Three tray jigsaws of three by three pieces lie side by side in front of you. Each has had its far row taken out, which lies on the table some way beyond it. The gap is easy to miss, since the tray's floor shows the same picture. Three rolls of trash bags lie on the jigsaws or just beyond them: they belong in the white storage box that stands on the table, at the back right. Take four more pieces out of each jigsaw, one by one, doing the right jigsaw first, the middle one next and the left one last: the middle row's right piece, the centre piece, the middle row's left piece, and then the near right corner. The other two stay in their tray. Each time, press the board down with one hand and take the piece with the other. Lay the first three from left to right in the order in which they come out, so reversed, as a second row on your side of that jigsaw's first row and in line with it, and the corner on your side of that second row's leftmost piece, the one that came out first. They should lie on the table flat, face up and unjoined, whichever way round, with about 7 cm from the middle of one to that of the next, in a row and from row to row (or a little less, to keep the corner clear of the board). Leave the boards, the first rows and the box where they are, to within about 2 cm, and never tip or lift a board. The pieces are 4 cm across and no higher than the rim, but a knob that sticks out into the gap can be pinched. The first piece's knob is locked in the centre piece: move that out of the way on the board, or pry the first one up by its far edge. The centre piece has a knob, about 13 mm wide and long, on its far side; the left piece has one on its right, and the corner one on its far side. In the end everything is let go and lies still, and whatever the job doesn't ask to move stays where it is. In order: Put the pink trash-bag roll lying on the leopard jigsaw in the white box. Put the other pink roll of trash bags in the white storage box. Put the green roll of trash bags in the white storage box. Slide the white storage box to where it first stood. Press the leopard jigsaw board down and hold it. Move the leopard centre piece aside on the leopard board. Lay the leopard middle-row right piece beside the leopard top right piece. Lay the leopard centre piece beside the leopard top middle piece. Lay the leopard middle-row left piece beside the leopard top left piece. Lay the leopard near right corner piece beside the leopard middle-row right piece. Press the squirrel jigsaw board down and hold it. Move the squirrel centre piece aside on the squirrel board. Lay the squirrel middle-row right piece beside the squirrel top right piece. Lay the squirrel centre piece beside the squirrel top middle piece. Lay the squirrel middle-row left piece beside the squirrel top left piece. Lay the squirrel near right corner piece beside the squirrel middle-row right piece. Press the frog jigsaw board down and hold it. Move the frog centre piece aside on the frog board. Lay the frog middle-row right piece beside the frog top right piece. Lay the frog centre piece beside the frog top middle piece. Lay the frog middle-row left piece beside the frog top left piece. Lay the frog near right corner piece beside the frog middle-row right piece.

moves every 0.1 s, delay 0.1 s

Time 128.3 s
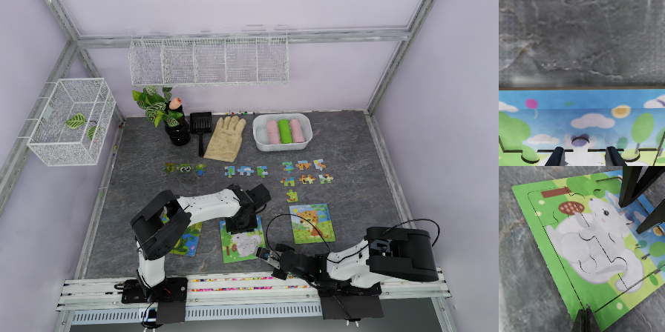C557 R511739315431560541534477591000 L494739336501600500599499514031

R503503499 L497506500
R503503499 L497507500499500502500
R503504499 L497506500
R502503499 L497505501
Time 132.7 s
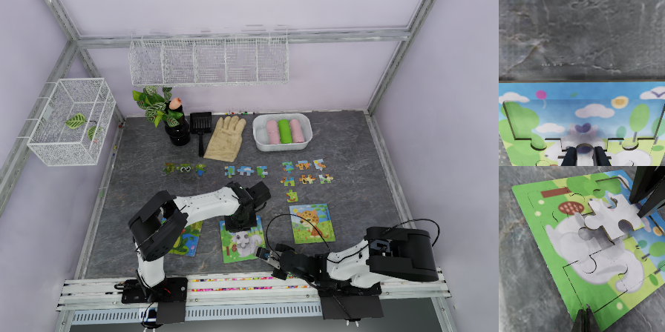C557 R511739315431560541534477591000 L493735336501600500599499513013

R501502499 L501498498499523501490
R501502499 L498501496499527502490
R501502500 L495503493499529502490
R501502499 L494503492499530502490
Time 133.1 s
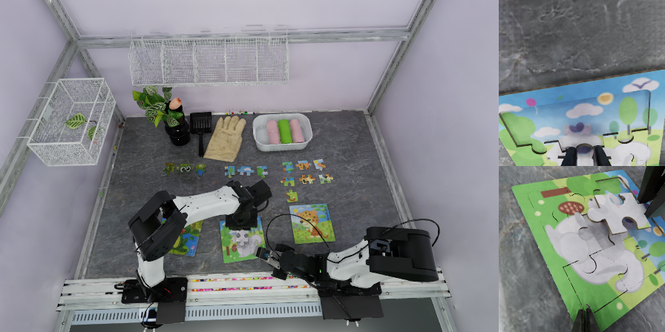C557 R511739315431560541534477591000 L494734337502600501600498494013

R501502499 L493502490499531502490
R501502499 L493502490499531502490
R502502500 L494501490499531502490
R502502500 L494500490499531501490
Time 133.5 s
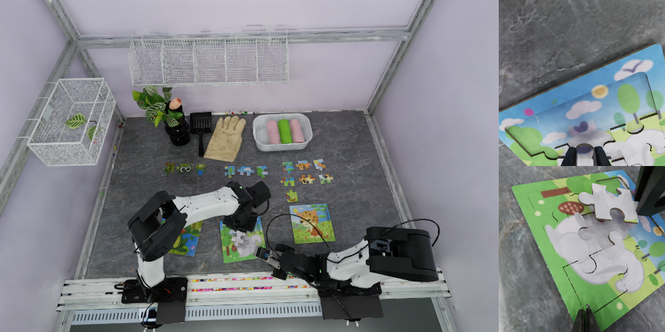C557 R511739315431560541534477591000 L493735336501600500594499467013

R501502499 L493501488499531501490
R501502499 L492501487499532501490
R501502499 L494501487499532501490
R502502499 L494501488500532501490
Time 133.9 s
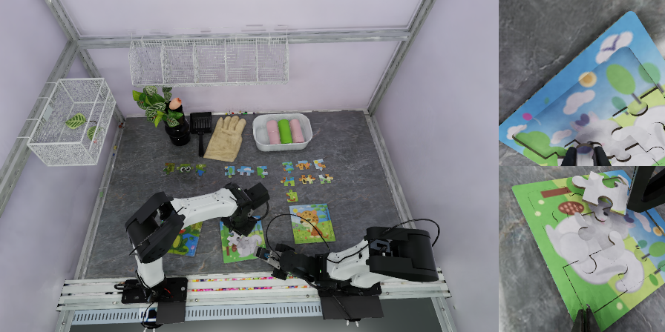C557 R511739315431560541534477591000 L492735334500600500582500442013

R501502499 L494501488500531501490
R502502500 L493501487500531500490
R502502500 L494500488500531500490
R502502499 L494501488500531500490
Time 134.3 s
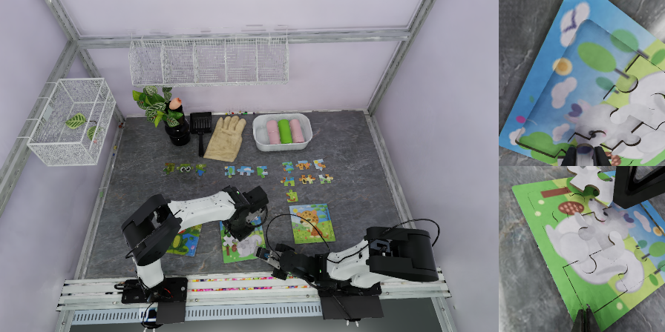C557 R511739315431560541534477591000 L491735332500600500562500421013

R501502499 L495503488499531500490
R501502499 L494506488499531500490
R501502499 L495510488499531500490
R501502499 L497513488500532500490
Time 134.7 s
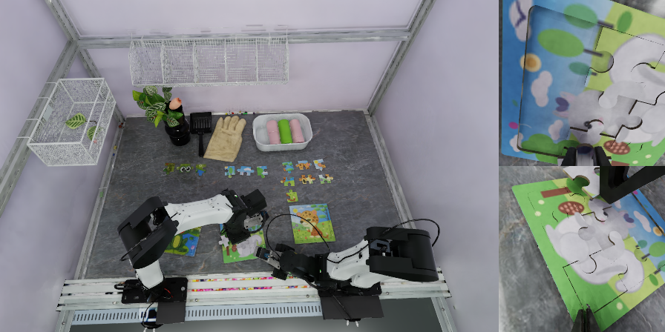C557 R511739315431560541534477591000 L489735329499600500538500407013

R502502500 L500512490500524499490
R502502500 L501510493500515499490
R501502500 L501507496500508499490
R501502499 L500505496499505499490
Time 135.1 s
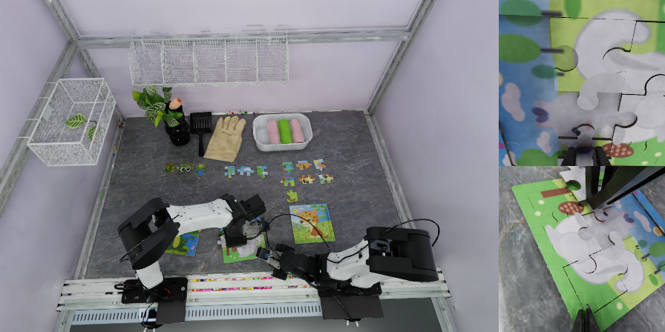C557 R511739315431560541534477591000 L489738327499600500518500402013

R501502499 L499501495499503500514
R501502499 L498497494499502501511
R501502499 L498491494498502501509
R501502499 L498486494
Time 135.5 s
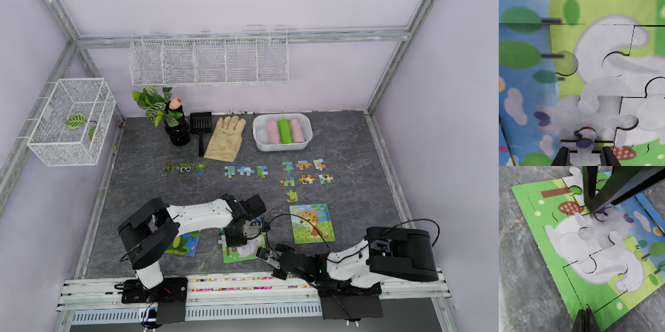C557 R511739315431560541534477591000 L489738327499600501516501401023

R502502499 L510482498499502499500
R502502500 L519482500500502497500
R502502500 L520486500500501497500
R501502499 L517496498
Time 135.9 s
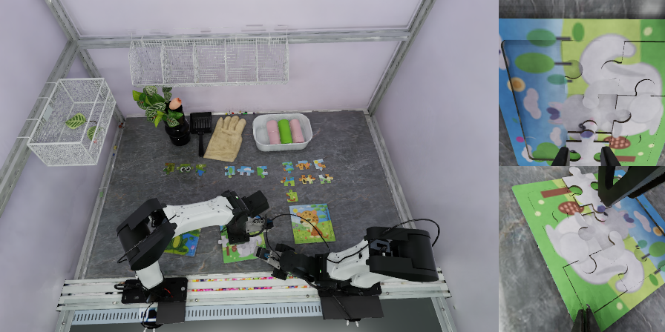C557 R511739315431560541534477591000 L494732329503600503514503401023

R501502499 L512504496498500501500
R501502499 L511509496
R502502500 L508509495498500501500
R501502499 L506510496
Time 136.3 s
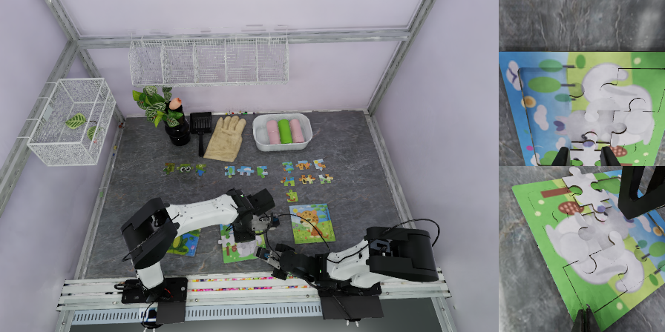C557 R511739315431560541534477591000 L497731330504600503514503401023

R501502499 L504511496
R501502499 L503514496
R502502500 L502515496
R502502500 L500516495
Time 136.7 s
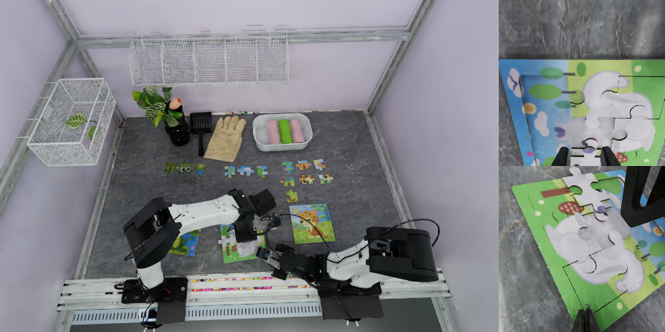C557 R511739315431560541534477591000 L498732330505600504514503401023

R501502499 L499518494498500502500
R501502499 L498517493497500503500
R501502499 L498515493497500503500
R502502500 L498512493497500502500
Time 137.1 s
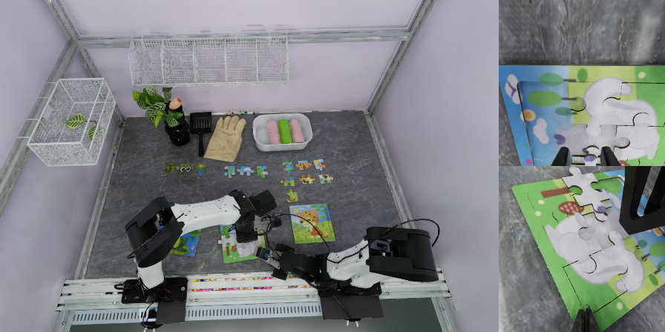C557 R511739315431560541534477591000 L499734330505600504514503401023

R501502500 L498511493
R501502499 L498510493
R501502499 L498509494
R501502499 L498506496
